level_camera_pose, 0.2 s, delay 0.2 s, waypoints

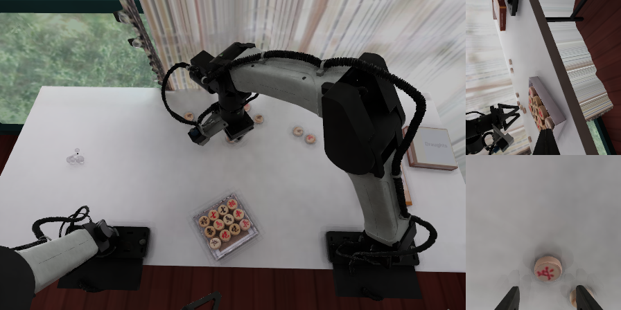R -7 578 326, 1 100 0, -52 0 86, 48. L -41 550 -65, 60 46 65, -32 89 -33, 0. Camera 614, -1 91 41, 100 1 0
R498645332501600500448500586048 L490637234560546565468589467000

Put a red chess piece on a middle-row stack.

R497648331500600500448500586049 L490637234560546566468589467000
